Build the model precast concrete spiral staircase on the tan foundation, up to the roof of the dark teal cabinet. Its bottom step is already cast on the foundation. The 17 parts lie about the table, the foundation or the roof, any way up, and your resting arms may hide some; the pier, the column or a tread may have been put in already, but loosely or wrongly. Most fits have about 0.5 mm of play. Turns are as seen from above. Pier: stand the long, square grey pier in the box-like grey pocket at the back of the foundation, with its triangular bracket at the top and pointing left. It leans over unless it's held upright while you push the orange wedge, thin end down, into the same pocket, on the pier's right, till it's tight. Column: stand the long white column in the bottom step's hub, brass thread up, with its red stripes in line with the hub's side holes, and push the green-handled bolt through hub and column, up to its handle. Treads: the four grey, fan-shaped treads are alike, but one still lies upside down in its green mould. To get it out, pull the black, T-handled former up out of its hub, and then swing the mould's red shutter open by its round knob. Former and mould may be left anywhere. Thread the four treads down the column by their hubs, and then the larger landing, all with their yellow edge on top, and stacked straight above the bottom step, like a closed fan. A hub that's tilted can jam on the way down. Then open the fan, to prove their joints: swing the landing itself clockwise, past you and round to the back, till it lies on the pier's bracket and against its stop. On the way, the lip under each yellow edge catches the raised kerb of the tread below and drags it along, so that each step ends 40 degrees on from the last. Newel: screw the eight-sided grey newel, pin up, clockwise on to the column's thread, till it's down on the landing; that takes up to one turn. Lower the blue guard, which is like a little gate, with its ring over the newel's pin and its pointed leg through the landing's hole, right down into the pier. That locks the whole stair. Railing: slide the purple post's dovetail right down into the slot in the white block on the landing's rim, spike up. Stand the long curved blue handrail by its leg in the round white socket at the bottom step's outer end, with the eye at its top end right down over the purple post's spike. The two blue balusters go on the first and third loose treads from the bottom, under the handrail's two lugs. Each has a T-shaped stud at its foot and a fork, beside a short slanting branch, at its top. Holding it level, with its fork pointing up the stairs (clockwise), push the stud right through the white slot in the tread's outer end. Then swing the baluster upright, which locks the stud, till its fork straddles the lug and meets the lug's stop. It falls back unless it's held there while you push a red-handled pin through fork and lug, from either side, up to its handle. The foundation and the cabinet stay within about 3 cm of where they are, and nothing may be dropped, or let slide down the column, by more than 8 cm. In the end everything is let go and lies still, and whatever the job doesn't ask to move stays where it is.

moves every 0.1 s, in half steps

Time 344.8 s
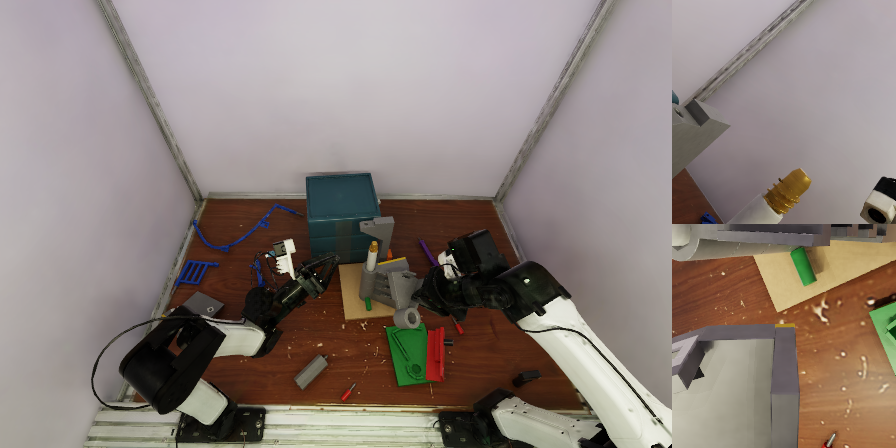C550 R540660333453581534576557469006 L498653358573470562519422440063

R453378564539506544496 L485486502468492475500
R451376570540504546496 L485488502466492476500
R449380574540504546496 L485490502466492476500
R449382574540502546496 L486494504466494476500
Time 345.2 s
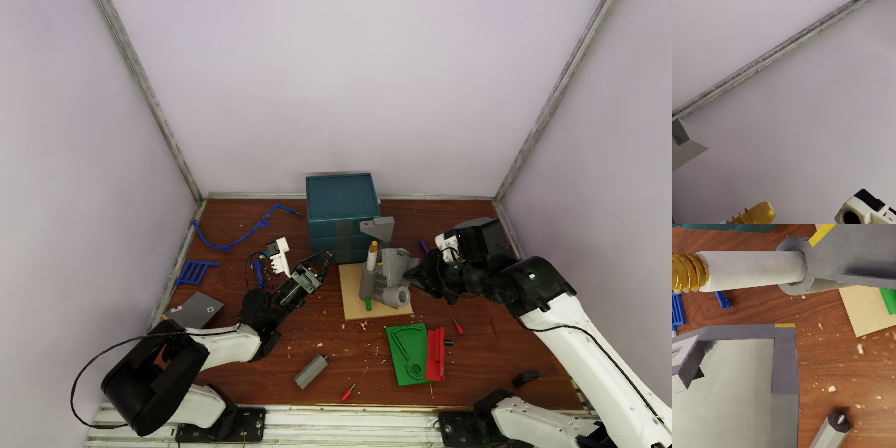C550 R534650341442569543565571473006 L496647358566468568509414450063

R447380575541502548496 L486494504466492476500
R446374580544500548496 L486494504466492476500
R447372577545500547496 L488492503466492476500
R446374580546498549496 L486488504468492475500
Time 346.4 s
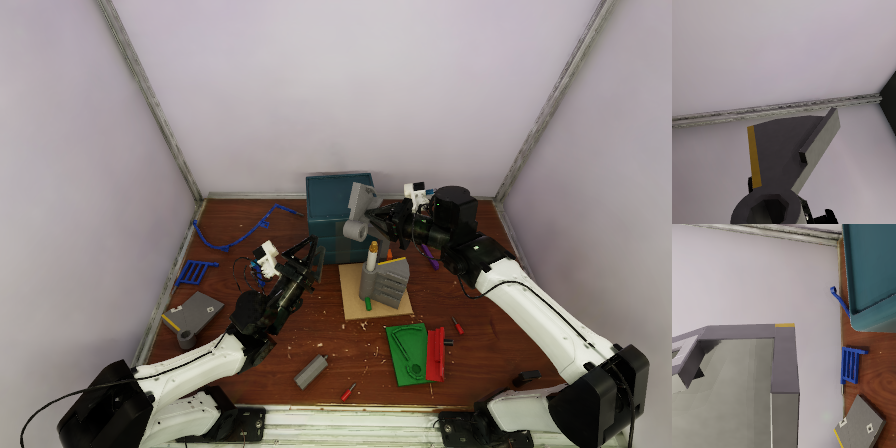C550 R513634372420524556529596500006 L489637357550472582480404479063

R466430537534494528496 L503482498497500495500
R473432528532494525496 L504486500
R476432522531494523496 L506488499
R477434516530494522496 L506488499
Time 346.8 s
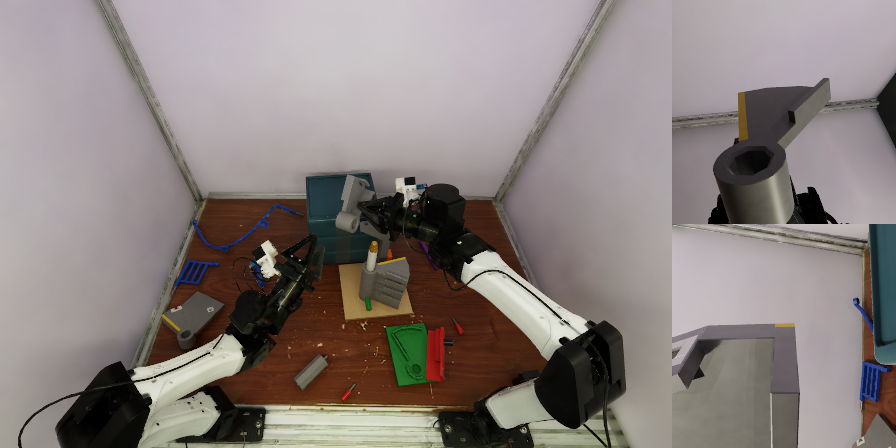C550 R509635378419517556523597505006 L489636357549472582479404480063

R482434509527496521496 L506490499
R486436504525496518496 L504490500
R487440501522496517496 L502494499
R488448503520496514496
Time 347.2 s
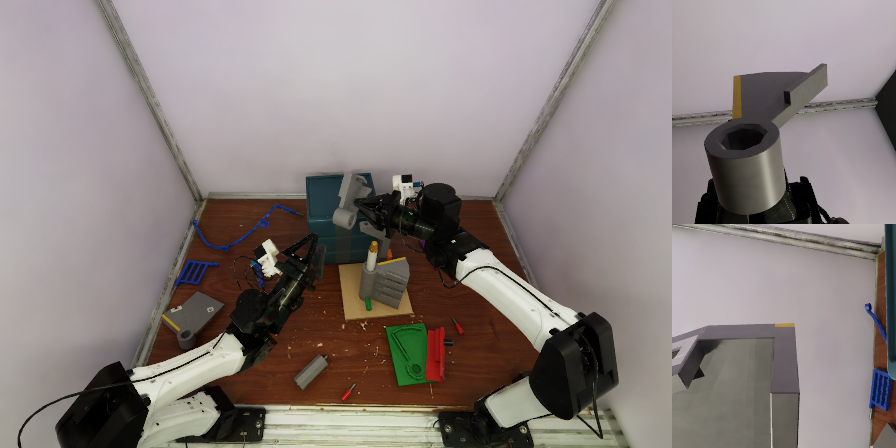C550 R508635380418513556521598507006 L489635357549472582479404480063

R486454504517496513496
R488452503517496513496
R490444499520496514496
R492436495520498514496
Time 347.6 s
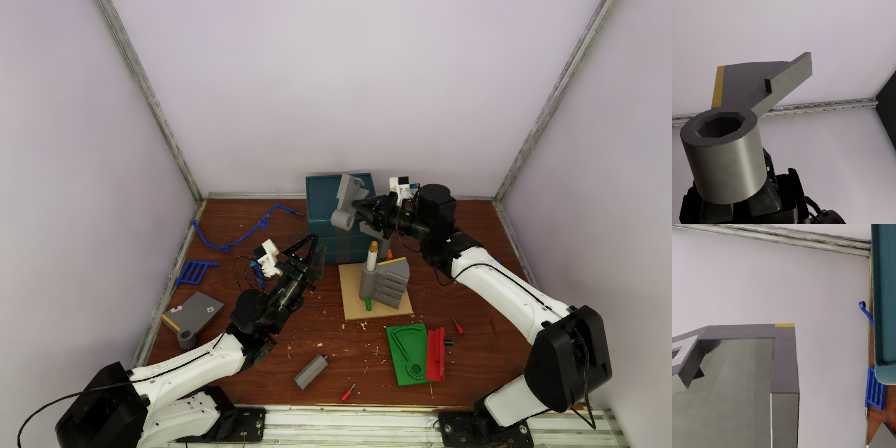C550 R507637382418514555521598506006 L489635357549472582479404480063

R493432493523498514496
R493432493522498512496
R495432491522498512496
R496434493520498514496
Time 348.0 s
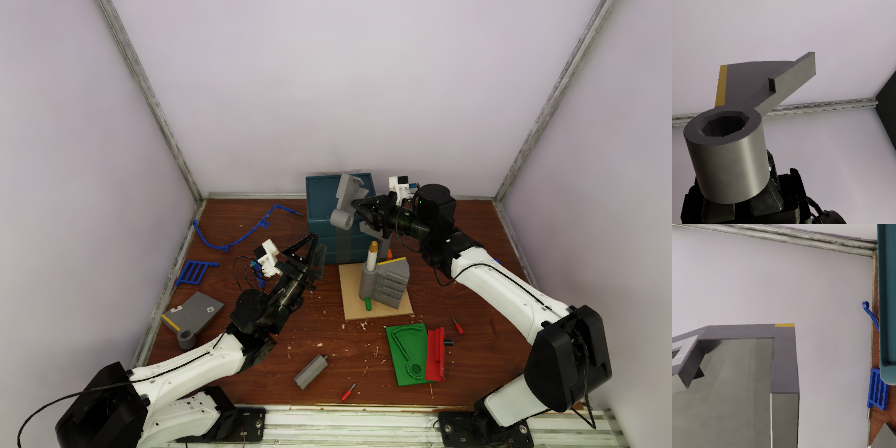C550 R506637382417513555520598507006 L489635357549472582479404480063

R497436495520498514496
R499442494518498510496
R499452494515498509496
R500462493510500505496
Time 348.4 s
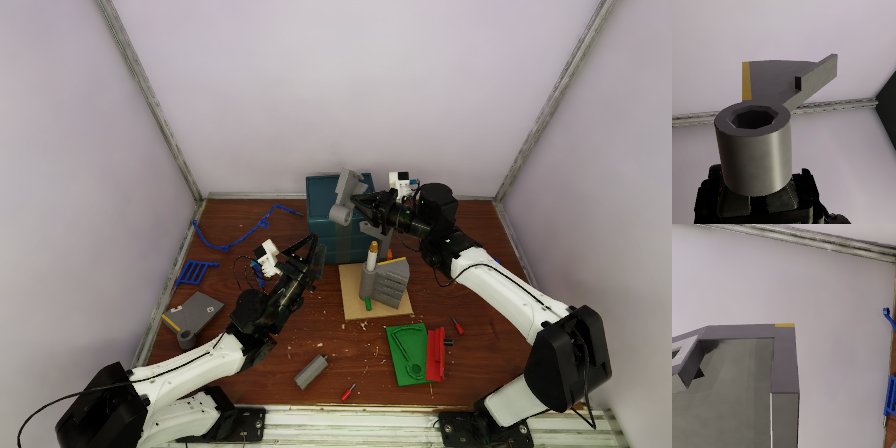C550 R506632382417507555516598512006 L489635357549472582479404480063

R501470494508500505496
R504478495
R503488498
hold
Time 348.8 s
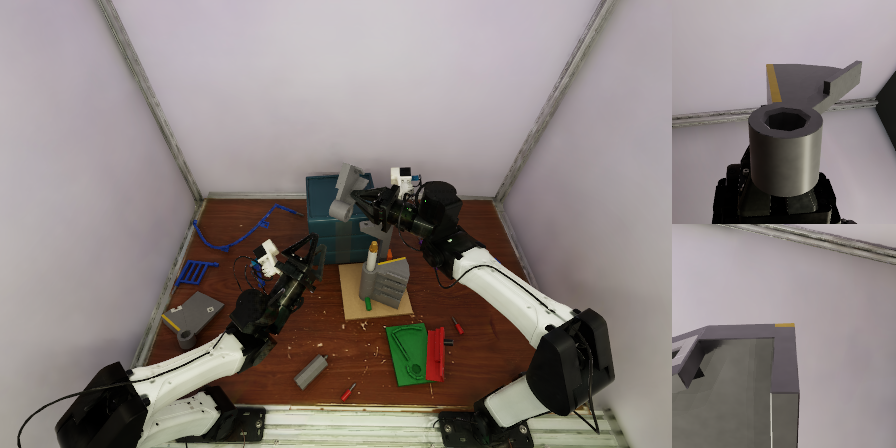C550 R506628381416503555514598516006 L489635357549472582479404480063

R501506502
R501508502
R501508502
R501508502
R501508502
R501508502
R501508502
R501508502
R501508502
R501508502
R501508502
R501506502
R501506502
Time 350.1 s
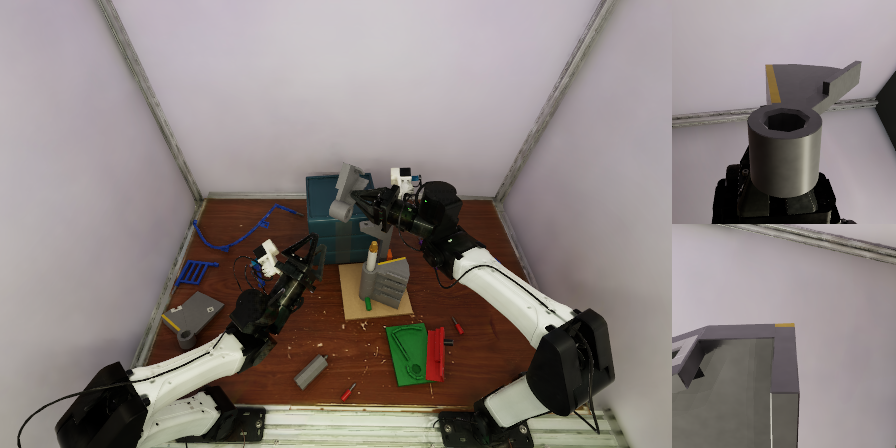C550 R506628381416504555514598516006 L489635357549472582479404480063

R501504502
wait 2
L512490519
L524482539
L537478560
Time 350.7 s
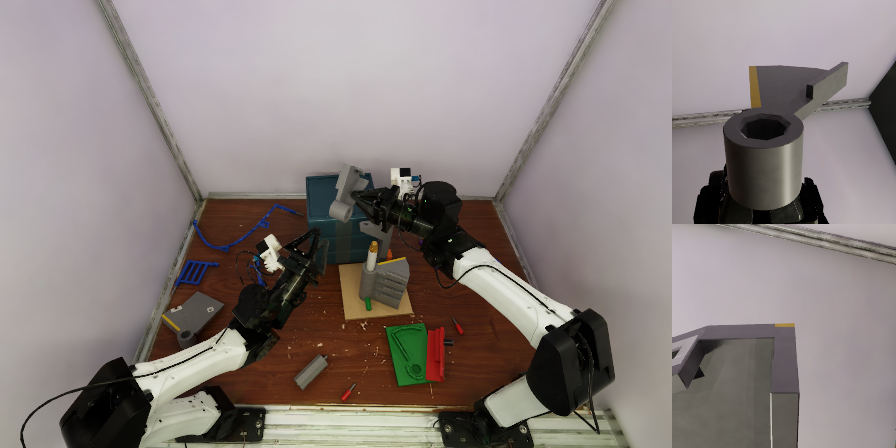C550 R506629381416504555515598515006 L492631360549470582477405479063

L540490565
L527498552
L521500541
L519502538
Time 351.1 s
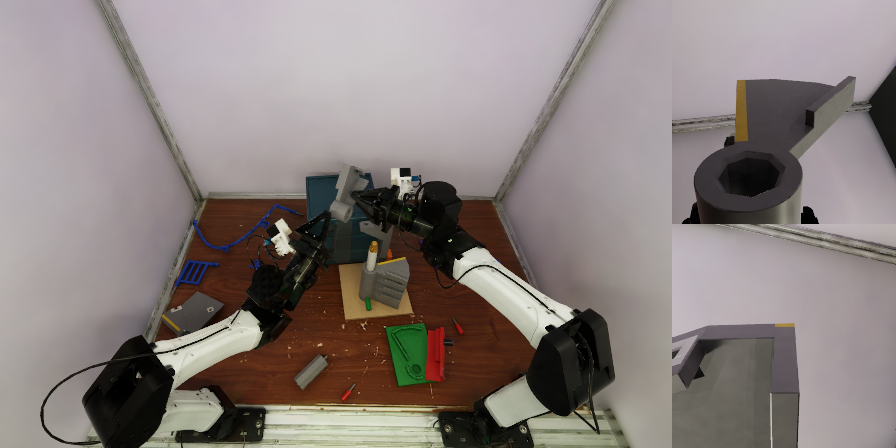C550 R506629381416504555515598515006 L496627367549469581477405478063

L515508533496502505500
L514516531494502506500
L513520529494500506500
L514520531494500506500
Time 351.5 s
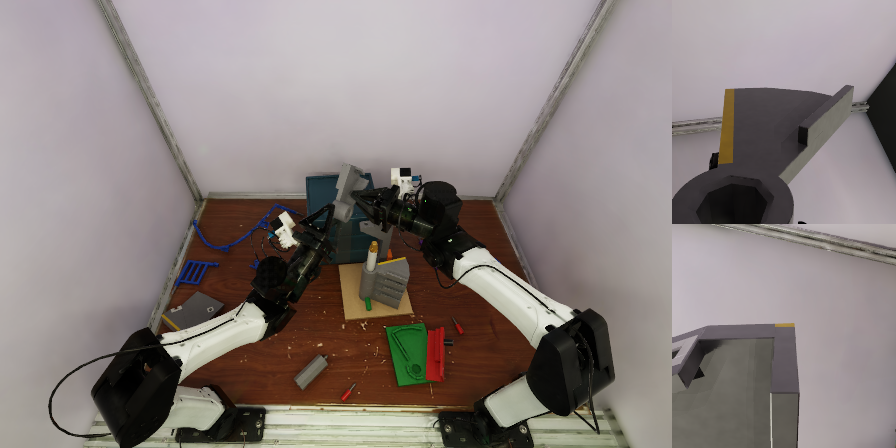C550 R506629381416504555515598515006 L498626370549469581477405478063

L513520529494500506500
L510516527494500506500
L508514525495500503500
L510514527495500503500
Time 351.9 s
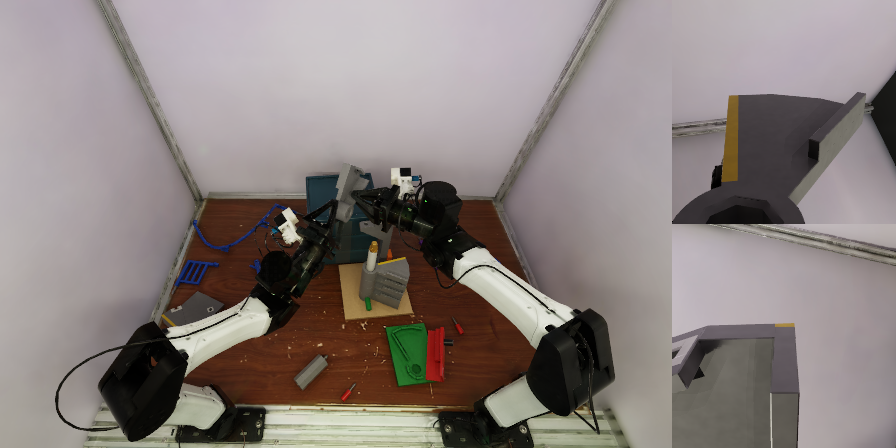C550 R506628381417504555514598515006 L500625372549469581477405478063

L510514527
L506516522
L503518517496500505500
L501518513496500505500
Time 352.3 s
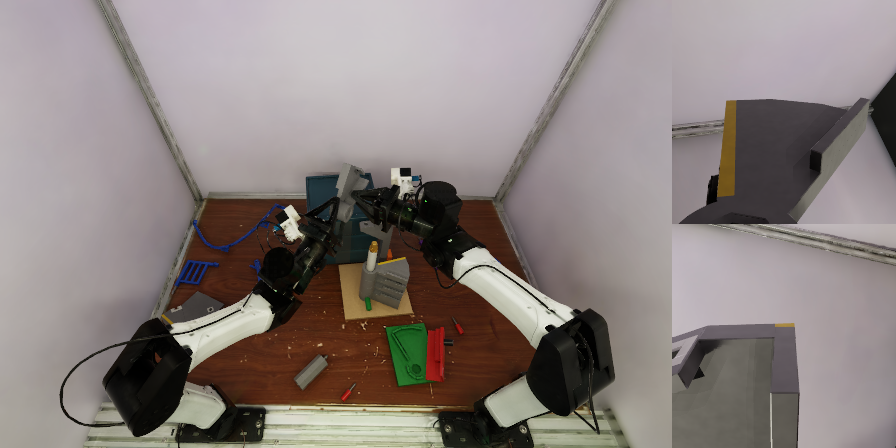C550 R506628381416504555514598515006 L501625373549469581477405478063

L501518513496500505500
L501518513496500505500
L501518513496500505500
L503518512
L504518510
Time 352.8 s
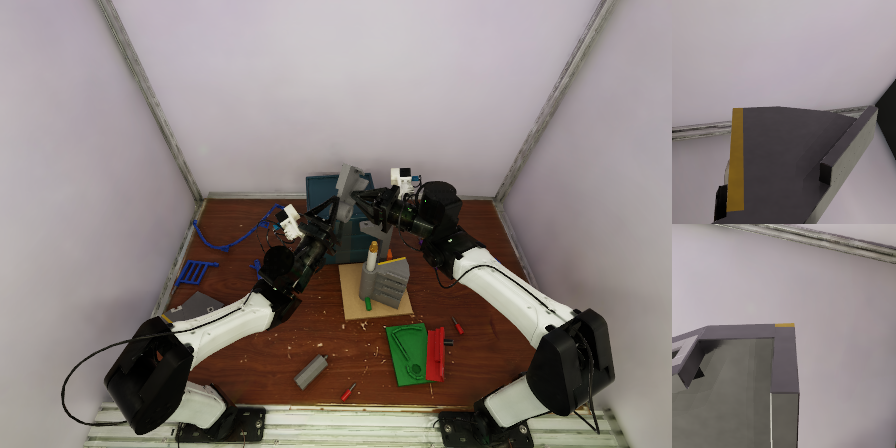C550 R506629381416504555514598515006 L501626375550470582478405479063

L503512505
L501506502
hold
hold
hold
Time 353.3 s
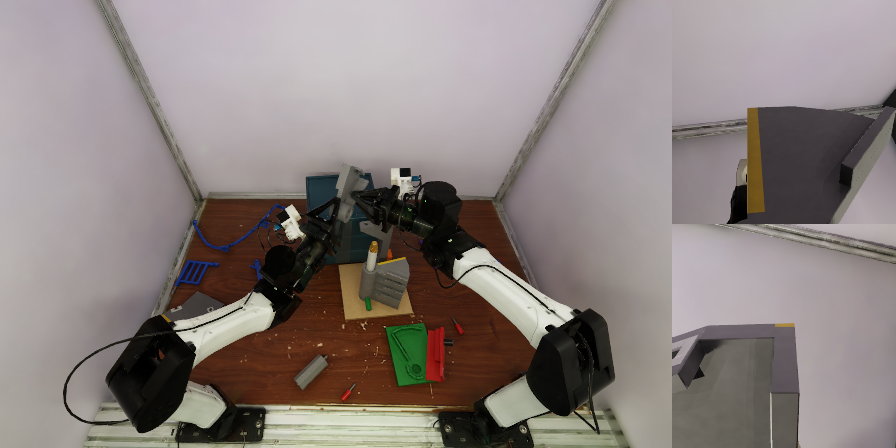C550 R506629381416504555514598515006 L501627375550472582479404480063

L499500498499500498460
L500500500499500498460
L500500500500500500460
L499500498500500500460
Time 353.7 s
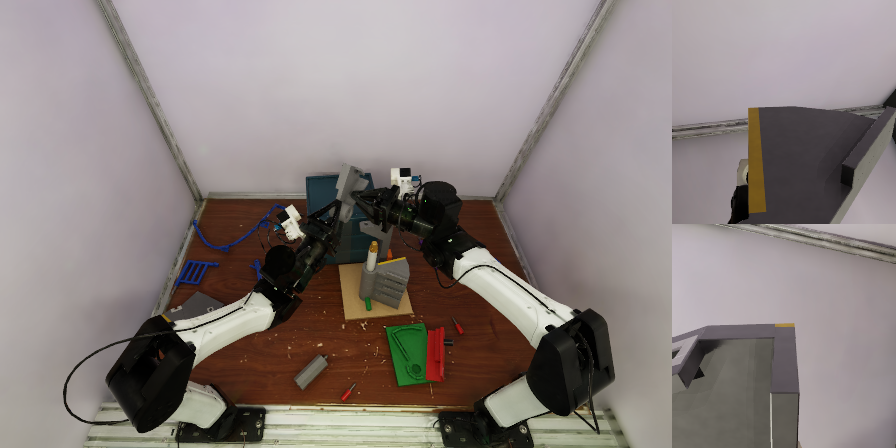C550 R506629381416504555514598515006 L501627375550472582479404480042

L499500498499500498460
L499500498499500498460
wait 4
R498502501502500499516
R500502500502500499516
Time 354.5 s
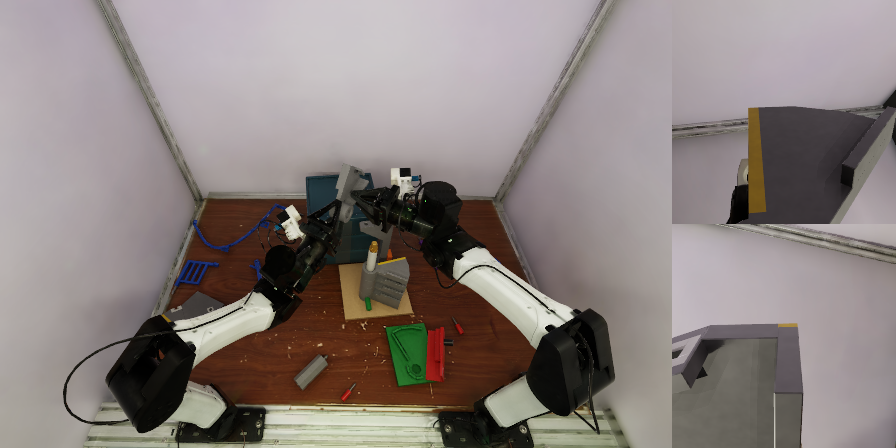C550 R506628381416504555515598516014 L501628375550473582479404481042

R500502500502500499512
L497494499
L496492498
R500504500 L498492497
R500504500 L498492497
R500504500 L498492497
L496492498
L498492497
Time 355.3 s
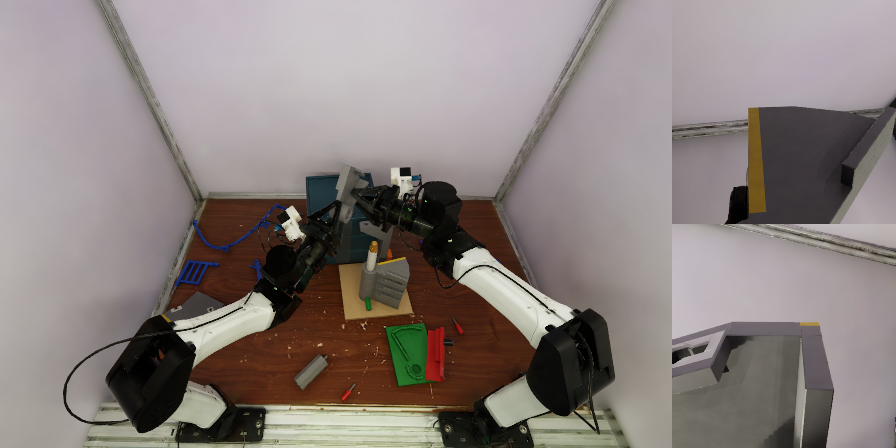C550 R506628381416504555515598516020 L501628376550473582479404482042

L499492498
L499494498
L499496498
hold
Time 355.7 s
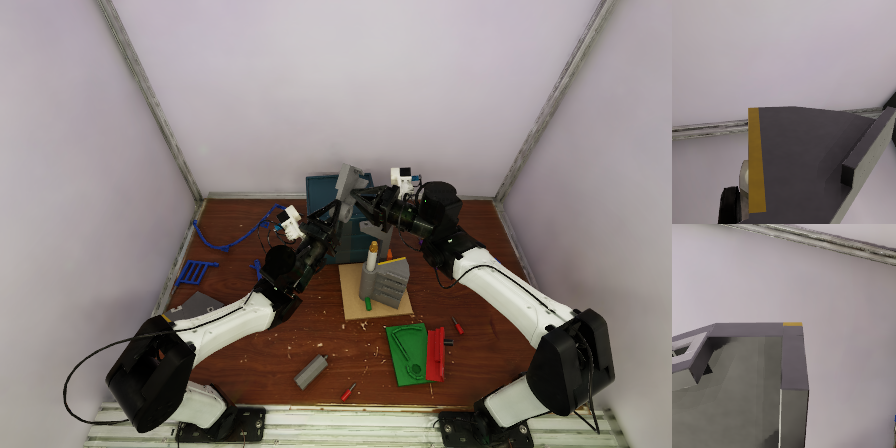C550 R506629381416504555515598516020 L501627375550472582478404481042

hold
hold
hold
R520502490
R537502480497500499500
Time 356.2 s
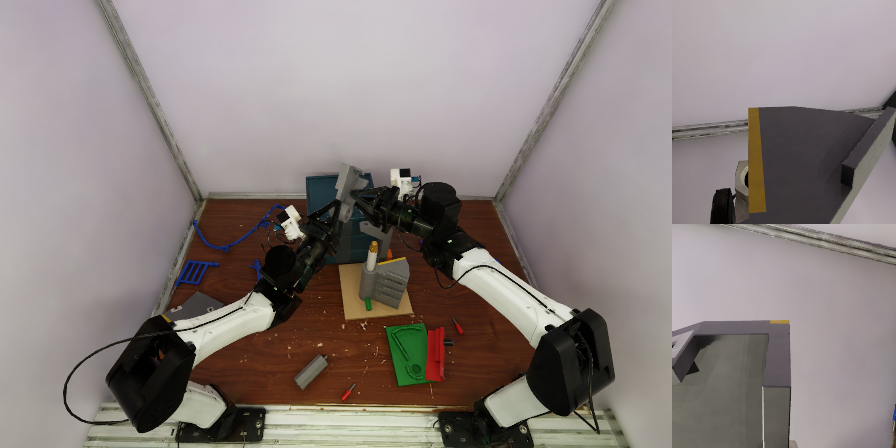C550 R506630381416505554515598515020 L501628375550472582479404481042

R534498475
R541482470 L498494501
R536482471 L498492501
R533486470 L500494500
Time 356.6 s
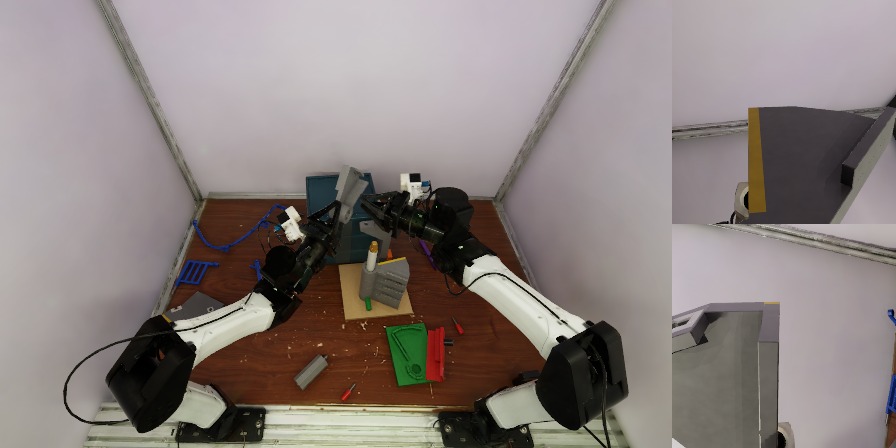C550 R512631378417505555516598514020 L501628375550473582479404481042

R527486472 L500494500
R522484475 L500494500
R515486479 L500494500
R515486482 L500494500
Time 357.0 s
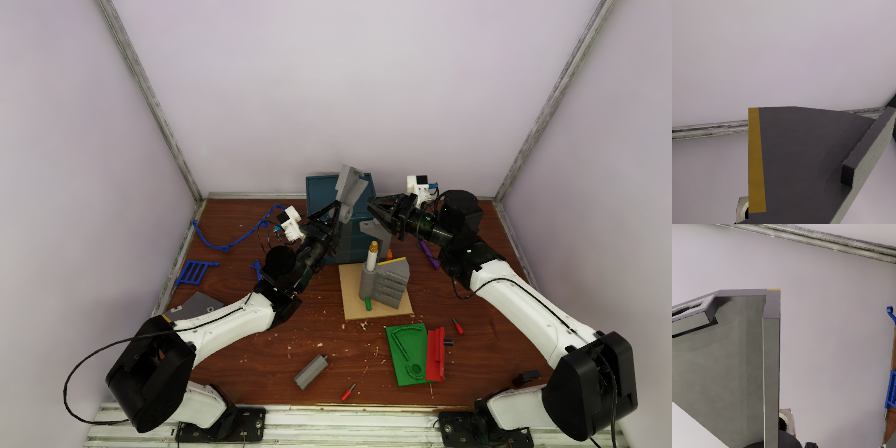C550 R515630376416505555515598515020 L501628375550473582479404481042

R517488482 L500494500
R520486483 L500494500
R522484482 L502494499
R517484482503500501500 L502494499
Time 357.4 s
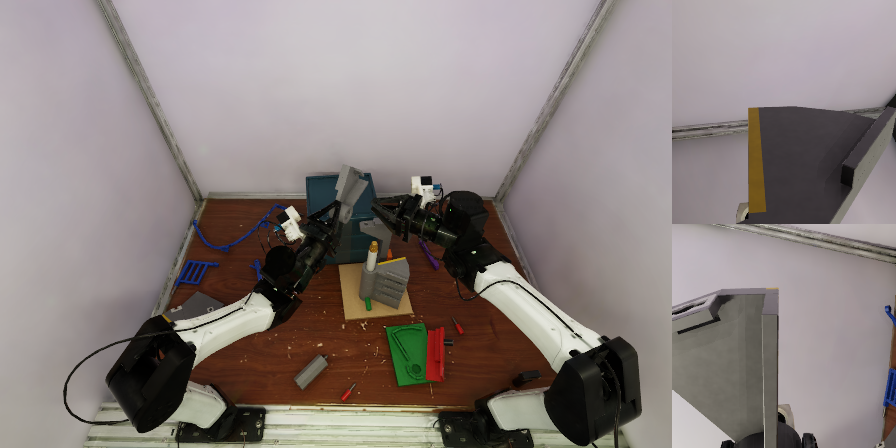C550 R517630375417505555515598514020 L501628375550473582479404481042

R511486484 L500494500
R506488487 L500496500
R505488490
R505488490
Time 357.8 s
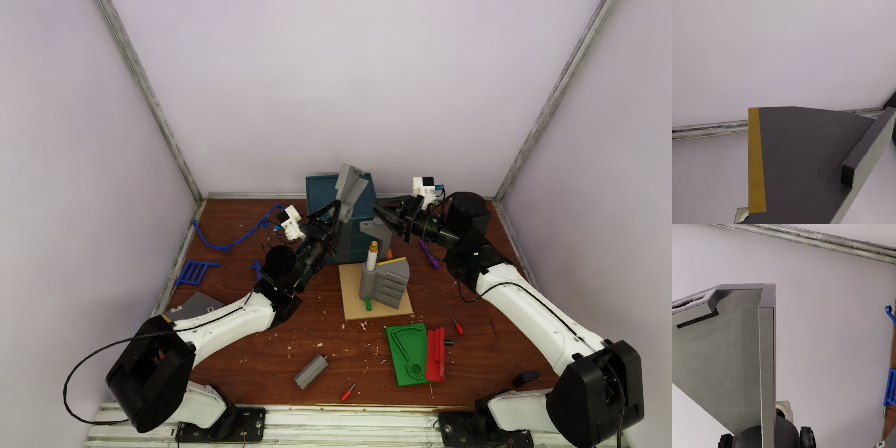C550 R518630374417505555515598514020 L501627375550472582479404480042

R505488490
R504488491
R503492493
hold
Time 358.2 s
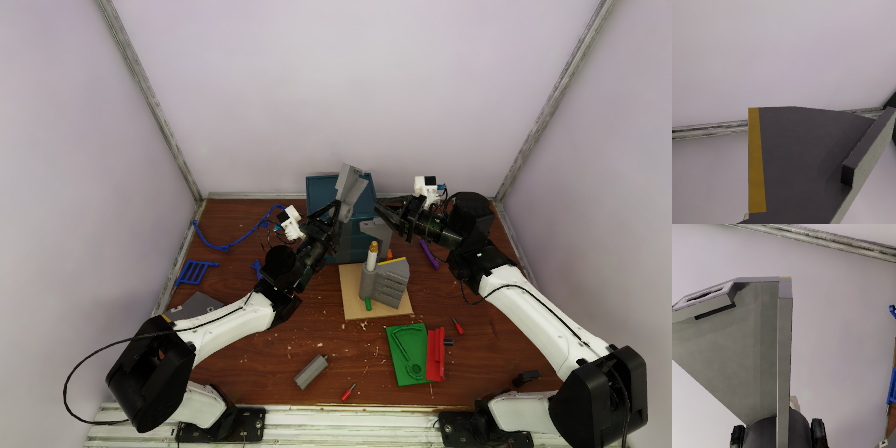C550 R518628373416504555515598515020 L501627375550472582479404480042

hold
hold
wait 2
R502490499499500498500
R502482496496500498500
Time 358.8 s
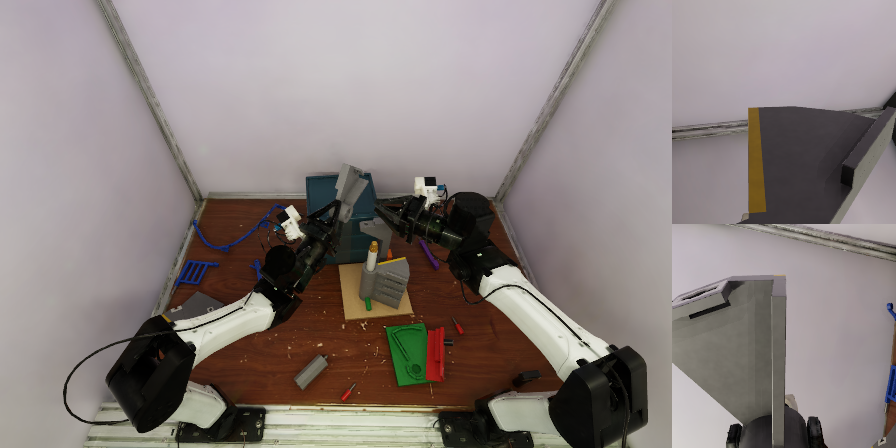C550 R519629373416506555516598514020 L501627375550472582479404480042

R506464494 L502500499501500502490
R507440493 L502502499502500503490
R509432492 L511504498507502515490
R508436490503500501500 L521506499511504526490
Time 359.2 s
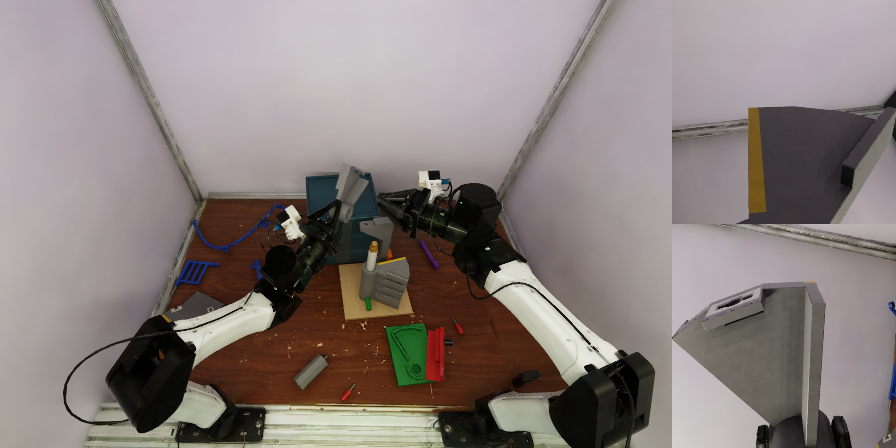C550 R520623372417506555516598513020 L501627375551472581480404479042

R508432490500498500500 L531508500517506539490
R510424489497498499500 L538512500520508548490
R513412490 L542522503524510554490
R511416491500500500500 L543532504523510556490
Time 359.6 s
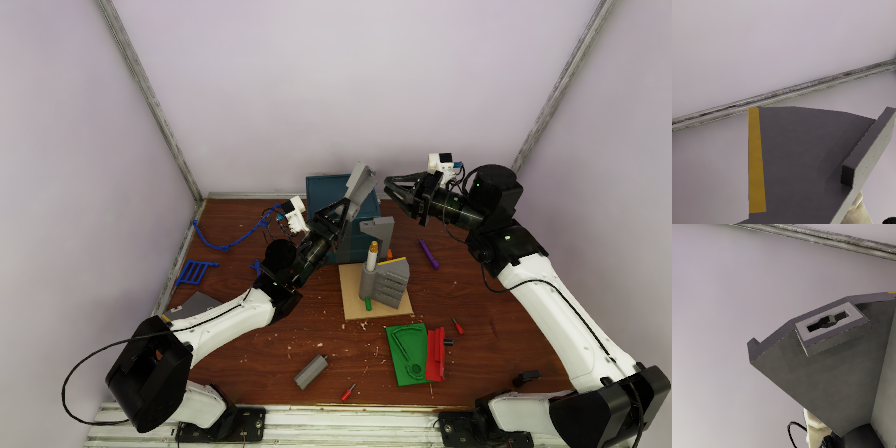C550 R522608370417504555515598515020 L506624374559471576496405468042

R505438497499500498500 L544538506523512556490
R501460506497500499500 L545544508524512558490
R498488513 L545548508526512557490
R497504514494500499500 L543548504525512555490
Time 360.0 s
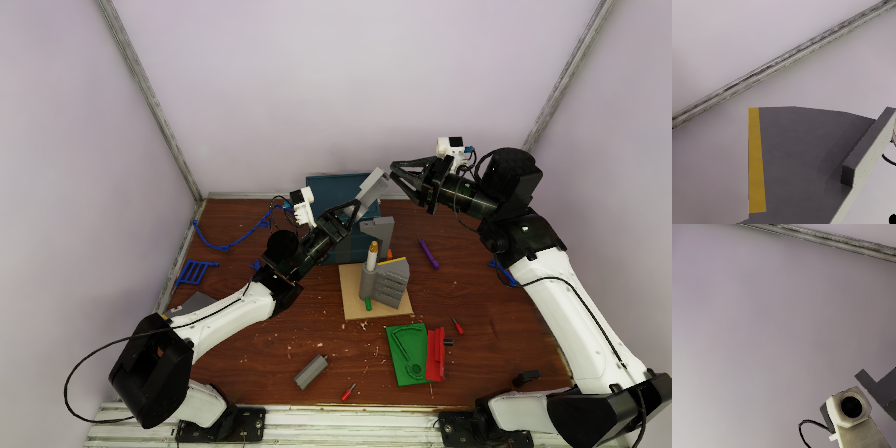C550 R523600369417503555514597517020 L511625373569476568514412454042

R496510512 L542548503526514554490
R496506512 L539544502528514553490
R496504512 L536544501531516551490
R497504511 L535546500530516549490
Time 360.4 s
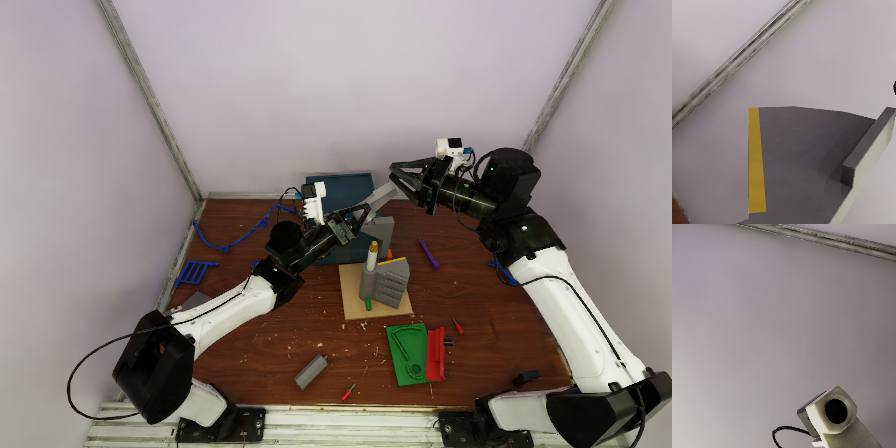C550 R523601370417504555515598516020 L516626371578481559528426439042

R496502509 L534548498532518548490
R499496506 L532548499533518546490
R500492500 L529546498534520545490
R501492497 L527546495535520542490
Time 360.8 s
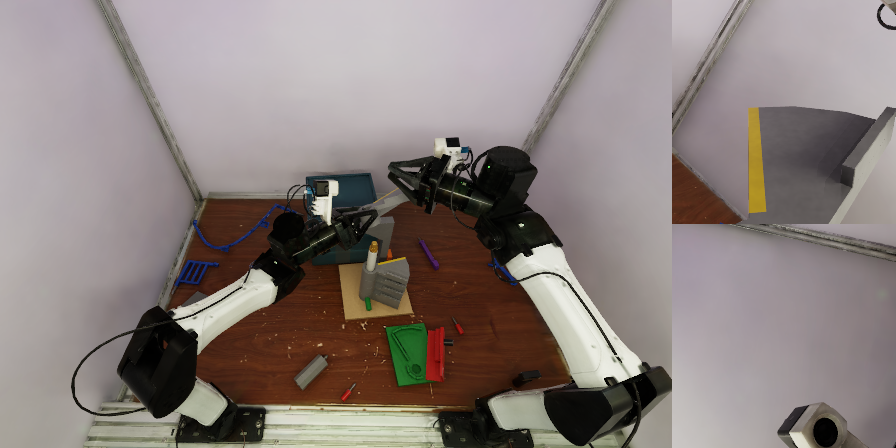C550 R523601371417504555515598515020 L520628369587486548533444424042

R502496499 L526544493537520541490
L525544492537522538490
L521544492537524538490
L518544491538524535490
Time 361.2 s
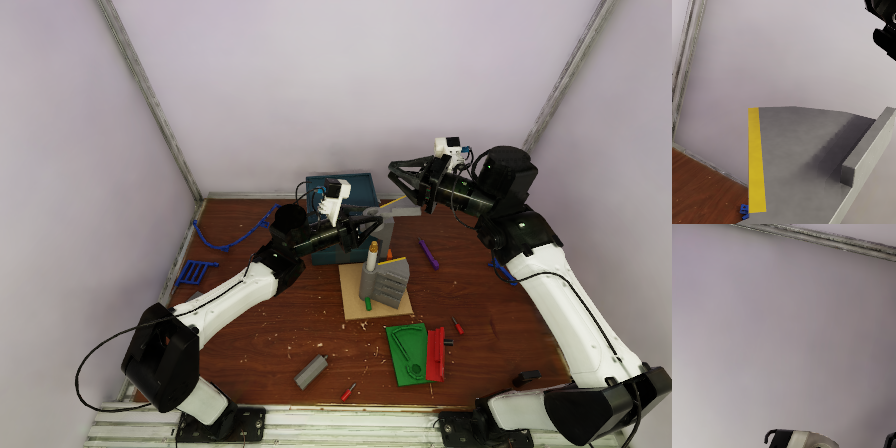C550 R523601371416504555515598515020 L522628366593491536531467411042

L517544490537524534490
L516544488538524531490
L514542492535524526490
L510540494532520522490
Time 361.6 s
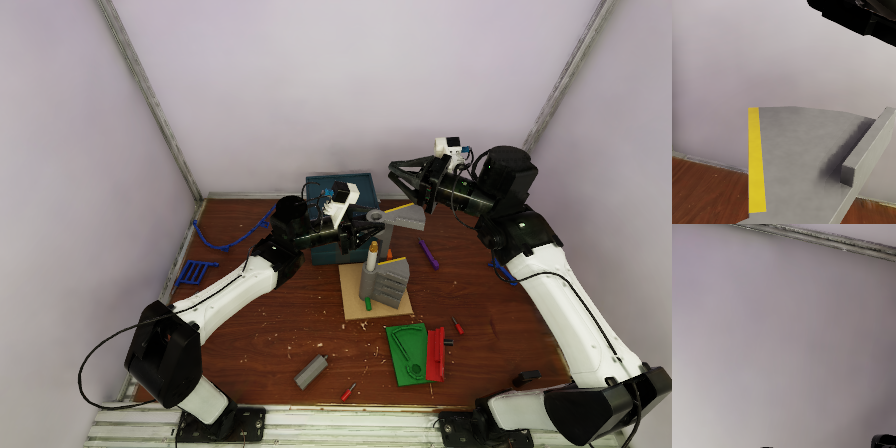C550 R523601371417504555515598515020 L524629363597495523523490403042

L507552500522514517490
L506560506513510513490
L506558510505506509490
L504562514498502508490
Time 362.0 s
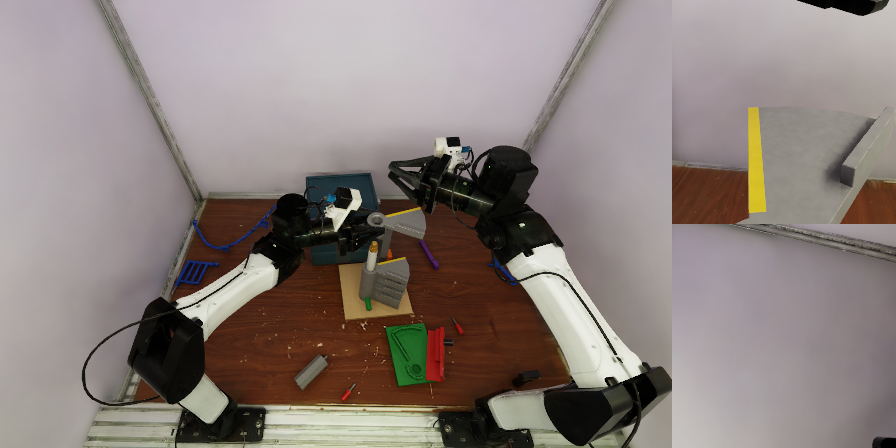C550 R523601371417504555515598515020 L524631362598496517517501402042

L503562512495500508490
L503564512493500507490
L503566512491498508490
L502568515491498508490
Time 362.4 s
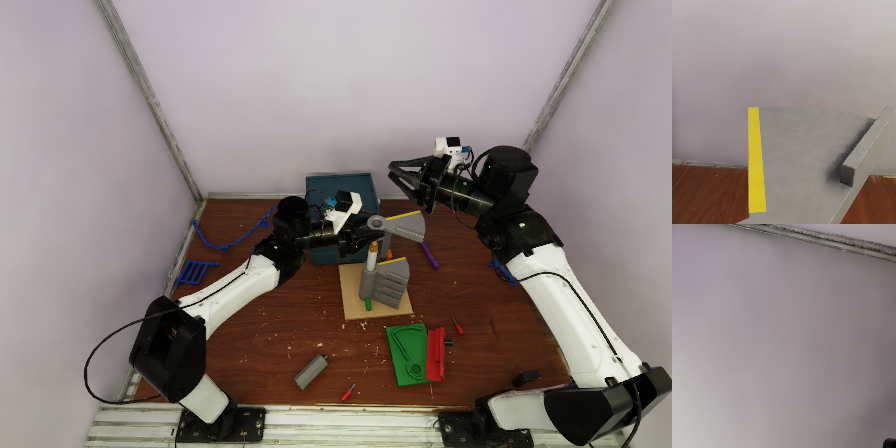C550 R523601371417504555515598515020 L524633362599496517517501401042

L502564515491498508490
L502558515493498507490
L501554513493498507490
L501550513491498505490
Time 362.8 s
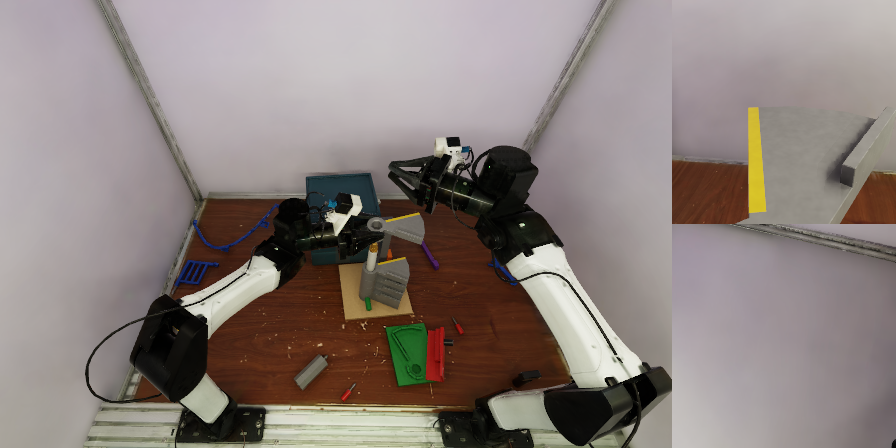C550 R523601371417504555515598515020 L524635362599497517517501401042

L501550513491498505490
L501550513490498506490
L503544512490498506490
L501528506493498504490
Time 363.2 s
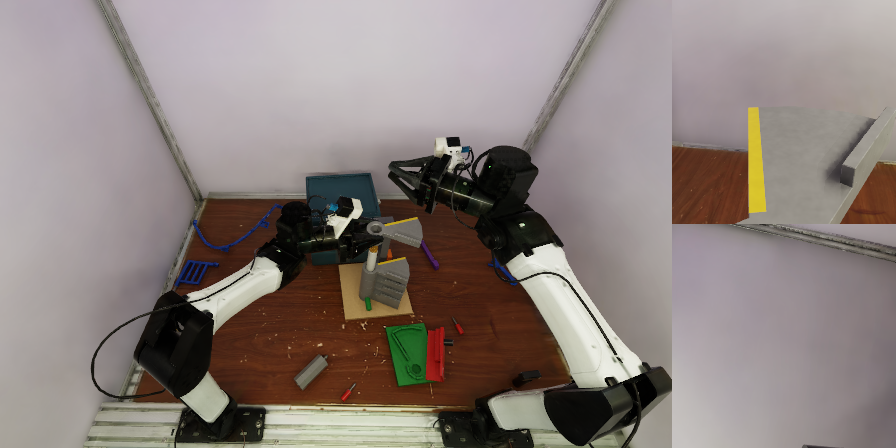C550 R523601371417504555515598515020 L524640363599499517517498401042

L499510503
hold
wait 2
L498506501503500501490
L498514501
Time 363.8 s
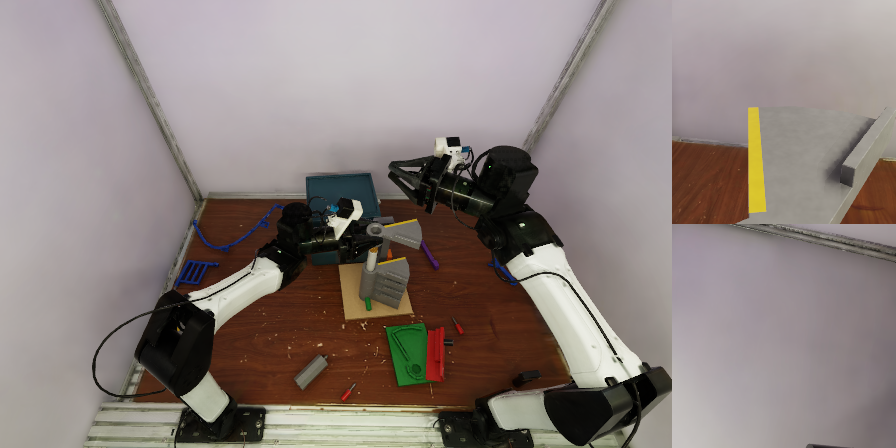C550 R523601371417504555515598515020 L524641364598500517517498402042

L500528500
L500538500
L501552502498500501490
L502562503493500504490
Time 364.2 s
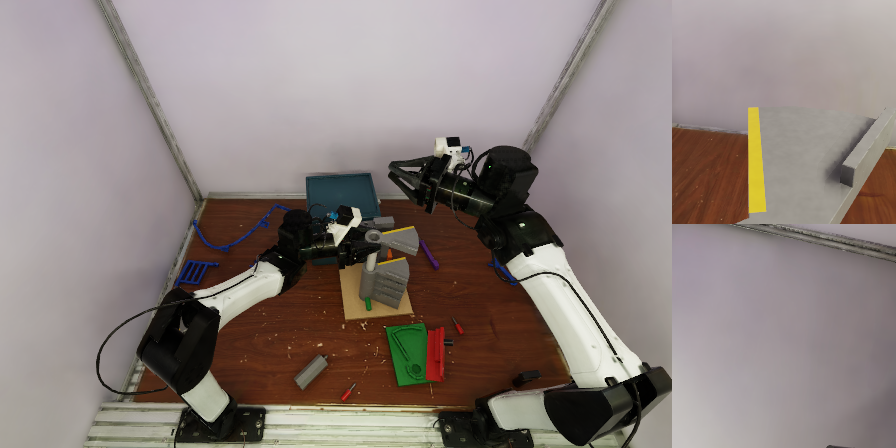C550 R523601371417504555515598515020 L524648363598502518518496402042

L502562503490500506490
L502566503485500509490
L503564501485500509490
L502560499485500509490
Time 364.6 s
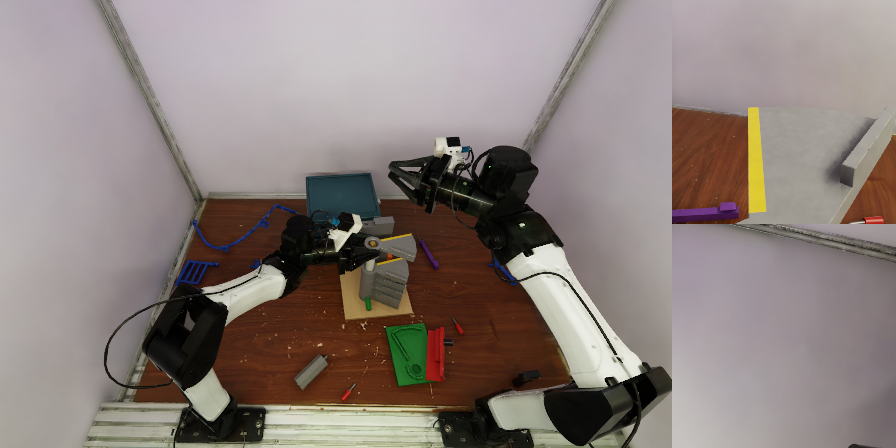C550 R523601371417504555515598515020 L524654364598504518518493402042

L502564499486500508490
L502570499486500508490
L502578499486500508490
L501584497485502509490
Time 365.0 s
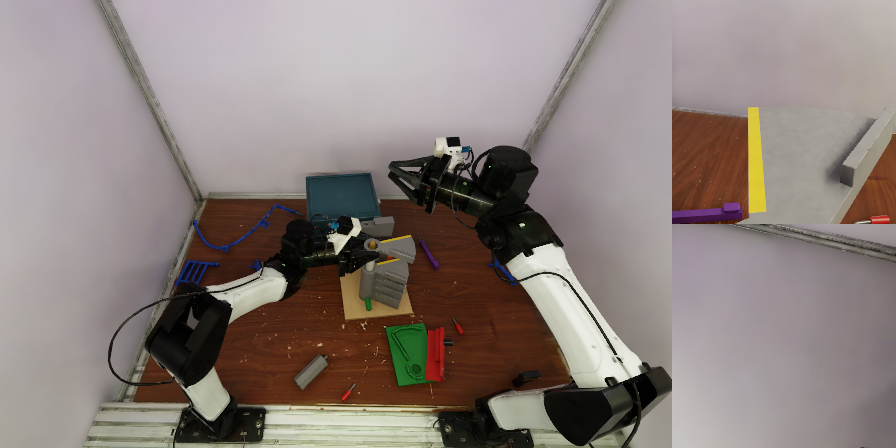C550 R523601371417504555515598515020 L524657364598502518518495402042

L501588497485502509490
L501592497483502510490
L500600496483502510490
L500608496483500510490
